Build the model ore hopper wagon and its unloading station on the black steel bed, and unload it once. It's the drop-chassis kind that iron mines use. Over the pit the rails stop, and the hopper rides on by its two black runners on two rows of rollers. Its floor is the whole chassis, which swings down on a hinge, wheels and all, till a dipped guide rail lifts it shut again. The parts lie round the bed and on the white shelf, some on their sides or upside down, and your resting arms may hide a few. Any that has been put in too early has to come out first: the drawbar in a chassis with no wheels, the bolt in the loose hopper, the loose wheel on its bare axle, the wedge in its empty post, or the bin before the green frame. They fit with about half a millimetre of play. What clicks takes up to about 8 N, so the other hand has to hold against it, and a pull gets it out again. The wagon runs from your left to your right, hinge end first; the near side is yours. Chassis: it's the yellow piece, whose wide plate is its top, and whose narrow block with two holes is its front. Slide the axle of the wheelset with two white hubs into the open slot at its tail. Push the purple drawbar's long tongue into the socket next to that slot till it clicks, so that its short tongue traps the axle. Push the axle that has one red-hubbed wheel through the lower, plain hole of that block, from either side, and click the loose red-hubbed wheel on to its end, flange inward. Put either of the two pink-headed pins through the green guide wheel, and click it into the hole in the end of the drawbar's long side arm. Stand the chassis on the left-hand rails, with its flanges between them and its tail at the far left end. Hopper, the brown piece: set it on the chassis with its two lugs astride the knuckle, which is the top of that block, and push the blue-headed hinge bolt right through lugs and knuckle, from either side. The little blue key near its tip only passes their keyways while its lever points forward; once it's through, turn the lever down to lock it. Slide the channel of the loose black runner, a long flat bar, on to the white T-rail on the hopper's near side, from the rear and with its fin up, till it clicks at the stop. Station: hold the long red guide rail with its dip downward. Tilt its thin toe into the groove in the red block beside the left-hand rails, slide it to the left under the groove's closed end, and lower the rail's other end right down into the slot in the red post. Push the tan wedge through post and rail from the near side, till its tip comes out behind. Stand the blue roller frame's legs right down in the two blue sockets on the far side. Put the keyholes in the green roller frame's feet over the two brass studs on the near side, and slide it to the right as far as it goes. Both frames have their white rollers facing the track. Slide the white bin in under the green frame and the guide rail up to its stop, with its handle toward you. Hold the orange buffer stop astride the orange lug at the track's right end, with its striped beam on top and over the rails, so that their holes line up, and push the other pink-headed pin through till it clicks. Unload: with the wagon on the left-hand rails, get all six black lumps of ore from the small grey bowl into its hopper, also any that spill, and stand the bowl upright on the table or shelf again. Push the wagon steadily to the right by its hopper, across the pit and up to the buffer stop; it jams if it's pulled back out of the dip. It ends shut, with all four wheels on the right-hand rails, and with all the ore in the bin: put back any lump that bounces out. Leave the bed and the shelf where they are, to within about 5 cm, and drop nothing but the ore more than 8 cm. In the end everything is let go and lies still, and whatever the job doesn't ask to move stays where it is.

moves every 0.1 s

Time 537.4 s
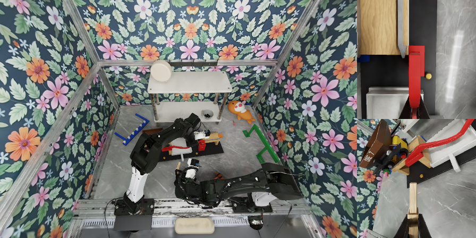C551 R505691317452549573573568502011 L534704363539592505515499401008

L500502499
L501504498500500502493
L500505498
L500506498500500503493
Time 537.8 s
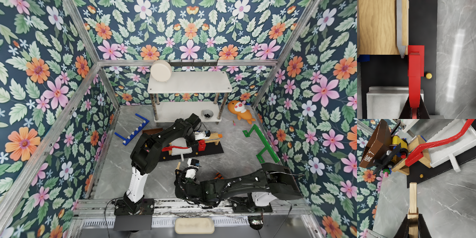C551 R505691317452549573573568502011 L534704363538592506515500401008

L500505498
L500505499
L500506499
L500507499498500502493
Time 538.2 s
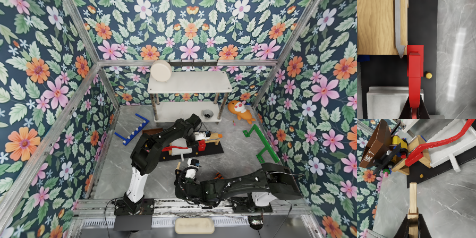C551 R505691317452549573573568502011 L534704362537593507515501401008

L500509499498500503493
L501510499498500504493
L501511500498499504493
L501512501498499505493
L501512501498499504493
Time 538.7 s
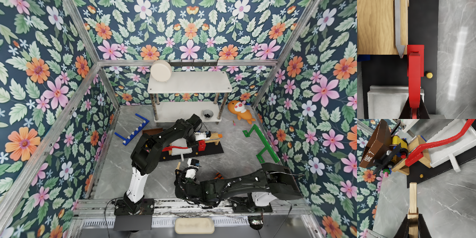C551 R505691317452549573573568502011 L534704363535593508515503401008

L501512501497499504493
L501514500496500504493
L502515500496500505493
L502517500496500505493
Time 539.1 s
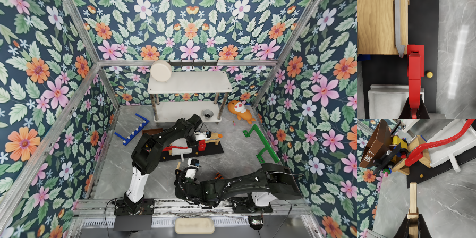C551 R505691317452549573573568502011 L534704363534594508515503401008

L502519500496500506493
L501519501497499505493
L501518501497499504493
L501519501497500504493
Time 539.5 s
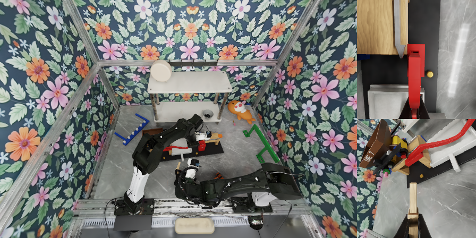C551 R505691317452549573573568502011 L534705363532594508515503401008

L501520501496500505493
L501522501496500506493
L501523501496500506493
L500523501496500506493
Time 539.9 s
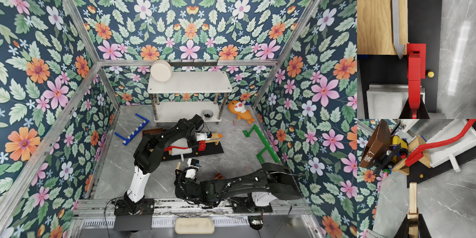C551 R505691317452549573573568502011 L534706363529595508515503401008

L501522500496500506493
L502521499496500505493
L502519499496500504493
L502518499496500503493
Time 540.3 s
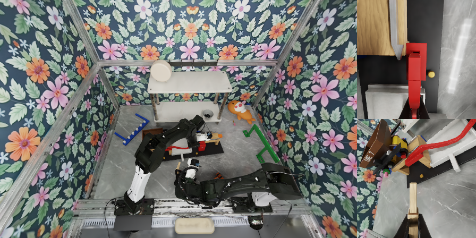C551 R505691317452549573573568502011 L534707363527596507515503401008

L502517499496500503493
L502517499496500503493
L502517499496500503493
L501516499497500502493
L500515499497500502493
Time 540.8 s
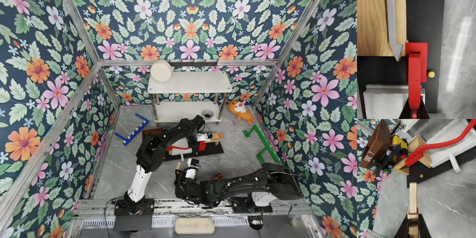C551 R505691317452549573573568502011 L534708363525597506516502401008

L500513499
L500513499
L501511498
L501510498
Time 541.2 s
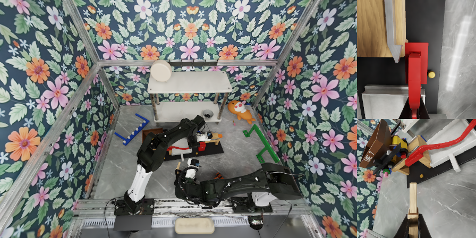C551 R505691317452549573574568502011 L534709363524597505516501401008

L501510498
L500509499
L501509499
L501509498
L501509498
L501509499
L501509499
L501509498
L501509498
L499510498498500502493
L496512497497500504493
L496512497497500506493
L495512498497500506493
L498509499498500505493
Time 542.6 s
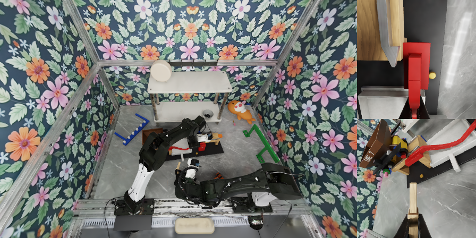C551 R505691317452549573574568502011 L534711363521598503516500401008

L500507501499500504493
L499507501500500503493
L499507502
L499507502
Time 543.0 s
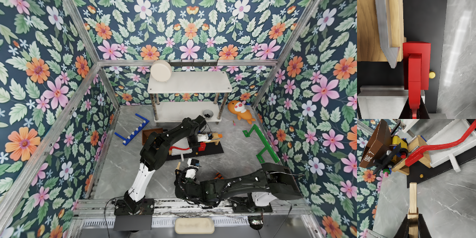C551 R505691317452549573574568502011 L534711363520598502516499401008

L499507502
L499507502
L499507502
L499507502
L499507502
L499507502
L499507502
L499507502
L499507502
L499507502
L498504502
L498502503500499501493
L498502503500499501523
L498502502500500500523
L500501501500500500517
L503493500
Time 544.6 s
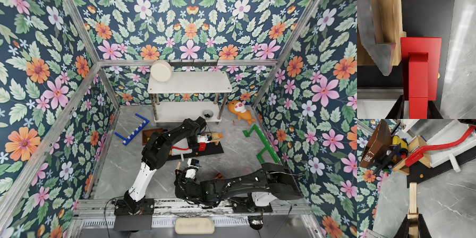C551 R505691317452549573574568502011 L533714363515599502515499401029

L505489499501500496500
L505489500501499495500
L498484493498500498500
L492481487495500501500
L491480486495500501500
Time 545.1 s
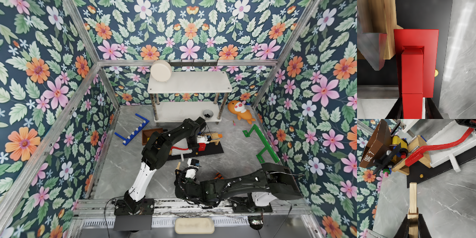C551 R505691317452549573574568502011 L531714362513599499515497401029

L498465496500500497500
L506449508505499492500
L509450510507499491500
L507458508506499491500
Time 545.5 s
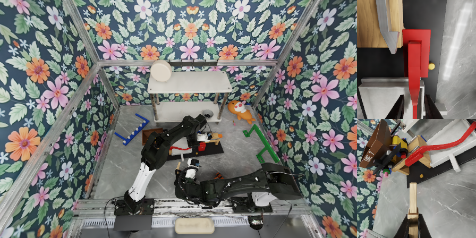C551 R505691317452549573574568502011 L532708363514599501515499401029

L503472502503500494500
L502481500501500496500
L502483501501500496500
L503483501501500495500
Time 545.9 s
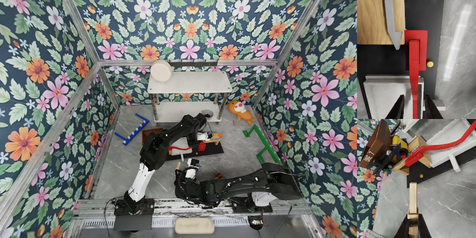C551 R505691317452549573574568502011 L531706362515599501515499401029

L503484502502500495500
L503486502502500496500
L503490501
L502496501
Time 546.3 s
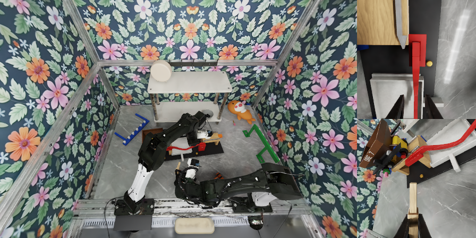C551 R505691317452549573574568502011 L532702363519598502515500401029

hold
hold
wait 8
R511505507497498494490 L490491504501494499500
R523510514493496489490 L480481508503489498500
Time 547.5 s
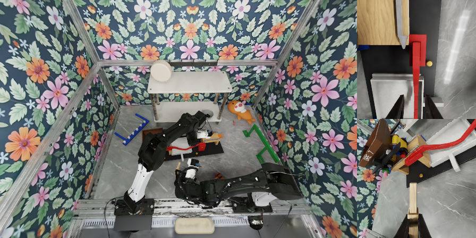C551 R505692318453551572575566502011 L531701363519598503516500401029

R530514517491494485490 L471471510505484496500
R534513518490493484490 L465465509506481495500
R529513511490491485490 L467468509506481495500
R528516507490490485490 L467473507506482496500
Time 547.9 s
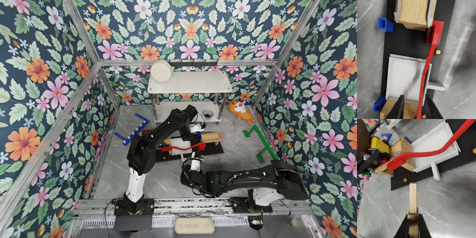C551 R514695325458563566583556500011 L522689366524596512532504405029

R529517507490490484490 L466479505505482497500
R528516507490491485490 L465481502504482497500
R528515507490491485490 L464479502505482496500
R529515507489490485490 L463478501506481496500
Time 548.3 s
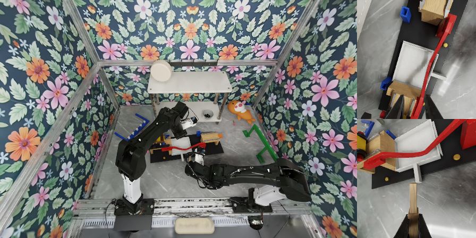C551 R522700329465574558590543500011 L511681366526595520547506412029

R528514506489490486490 L466480501505482496500
R528513505489489486490 L465481499506482496500
R527513502489488485490 L464482498506481496500
R523511501489489487490 L466486497505483497500
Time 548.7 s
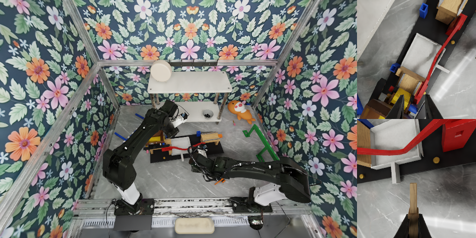C551 R532705333474584548596528503011 L500673365526592529561508421029

R521509498489489488490 L466484497506482496500
R518507497489488489490 L465485496506481495500
R514505497491489491490 L468490495505483496500
R513504500492491492490 L467489495506482495500
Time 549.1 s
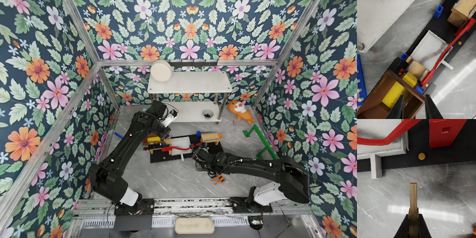C551 R538708333481590539598517509011 L489666362525589539573509432029

R513505503493492492490 L466489493507481495500
R510503504494494494490 L471493494505483496500
R511503507494495494490 L470491493507482495500
R511503508494496494490 L468492492507481494500
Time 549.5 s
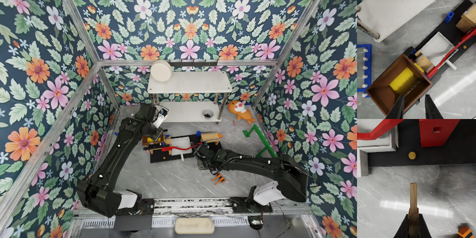C551 R543710335486593534599510513011 L480661357523585548583509444029

R509502507494497495490 L472497493505483496500
R508502508495497495490 L471495491507482495520
R507501508496498496490 L470495489508481494520
R505500507497498497490 L474501492505483495511
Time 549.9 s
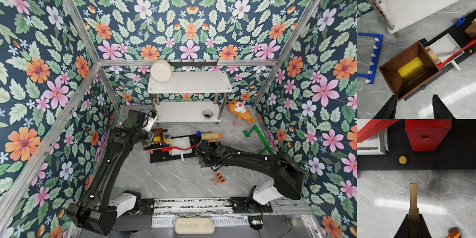C551 R545711339491594532599505514011 L470658351519580556591507459048

R506501508496499497490 L473497491507482495500
R507501509496499497490 L472499489508481494500
R507501511496499497490 L466504483508479494500
R506501510496499498490 L465501480510479495500
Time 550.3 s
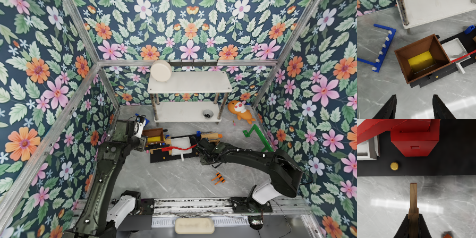C551 R548712342494595530599502514011 L461656344513575565597504476048

R502500509497499499490 L465501491509481496500
R500500508497499500490 L465503502507483497500
R498499507497499500490 L473508524500492502500
R498499506497499500490 L484512542495503506500
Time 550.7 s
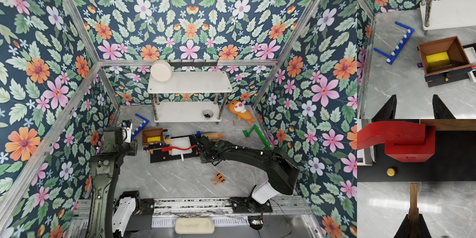C551 R548712345496595530599500514011 L450657341502572569600504493048

R498498504 L494510542495508506500
R499498504 L495506546496510506500
R499499503 L493502546498510506500
R499499503 L494497541500509506500
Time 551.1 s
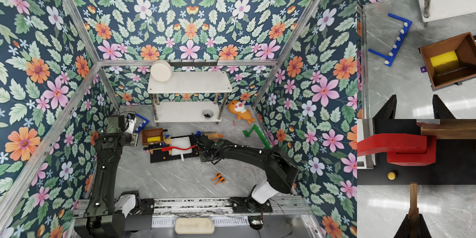C551 R548712346496595529599500515011 L449662353504581559598507483048

R499499503 L492506543498509505500
R498499504 L492512542496509505500
R498498504 L491512542497509504500
R498499503 L490517542496509504500
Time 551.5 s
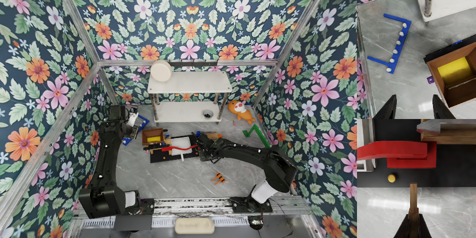C551 R548712347496596529599500515011 L446667364506586551596508475048

R499499503 L490520541496509503500
R499499503 L489520541497509503500
R499499503 L489525540496509502500
R498498503 L488528539496510502500
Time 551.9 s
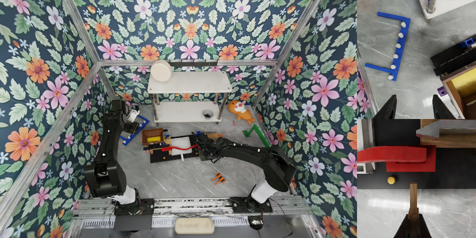C551 R548712348496596529599500515011 L442674374508590543594508467048

R498498503 L488528538497509501500
R498498502 L488532536496509501500
L488534533496509501500
L489535532496509500500
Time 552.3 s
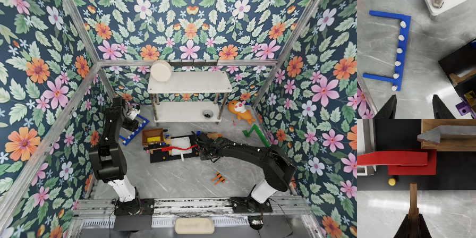C551 R547712349496596529599500515011 L438684383511593536591505459048

L489538529496509500500
L488540527496509499500
L489540526496508499500
L489542524496508499500
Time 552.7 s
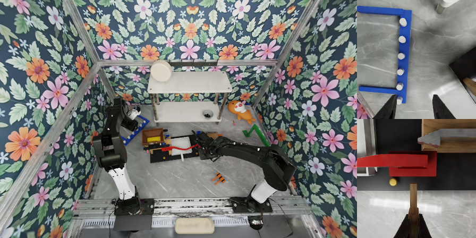C551 R547711349495596528599501515011 L434695390514595529588502452048

L490540521496507499500
L491538518496506499500
L493531514497505498500
L494527511498503498500
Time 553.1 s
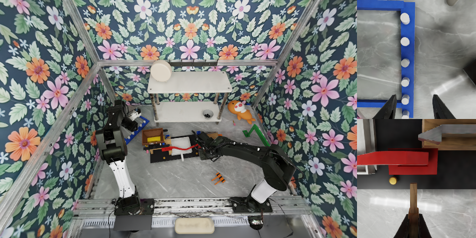C551 R547712348495596527599501515011 L431705394516596524585499448048

L495524508498502498500
L496523507498501499500
L497522507
L497521506497501499500
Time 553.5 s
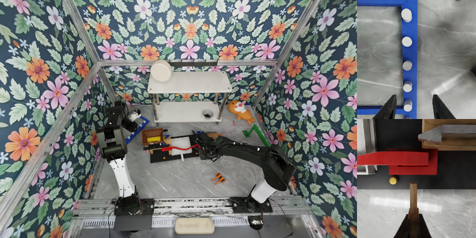C551 R547712348495596527599501515011 L430708395517596522585498447048

L496520505
L496520504
L497521501497500498500
L498519501497500498500
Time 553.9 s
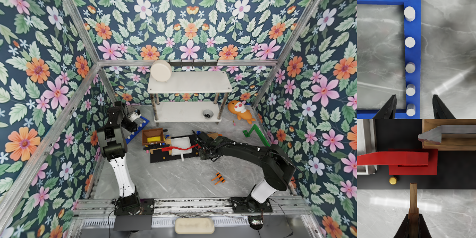C551 R547712348495596527599501515011 L429711396517596522584497446048

L499517502497500499500
L500514502
L500512501
L500513500
